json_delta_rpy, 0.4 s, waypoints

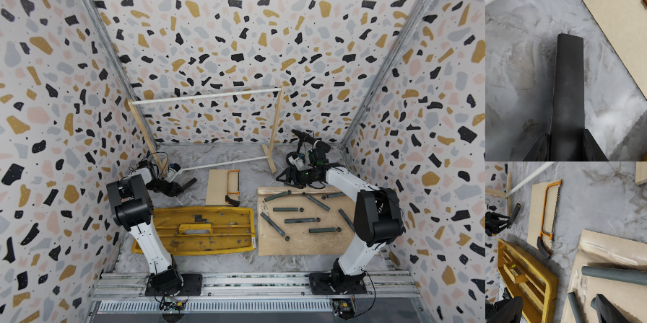R 384 -132 143, 23 74 -63, 17 -67 -73, 64. L 404 357 36, 30 -53 -79, -55 -77 31, 30. Camera -125 66 894, 64 -2 -77, -1 -100 1

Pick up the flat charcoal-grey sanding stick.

{"right": {"position": {"x": -0.4, "y": 39.0, "z": 4.8}, "rotation": {"roll": 14.3, "pitch": 7.0, "yaw": 1.8}}, "left": {"position": {"x": 0.6, "y": -42.2, "z": 79.8}, "rotation": {"roll": 0.8, "pitch": -5.0, "yaw": 0.2}, "grip": 0.00}}
